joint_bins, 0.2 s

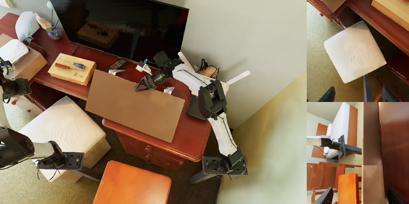R joints 36 137 118 -47 -62 1, 339 31 145, -37 83 -42, 54 -18 -82, 74. L joints 30 75 79 -71 1 10, 251 544 238, 35 20 -92, 35 -93 -7, 66. Camera -163 -42 962, 47 0 -88, 3 -100 1

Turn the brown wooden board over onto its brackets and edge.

128 129 129 127 128 128 216 128 128 128 128 128 128 177
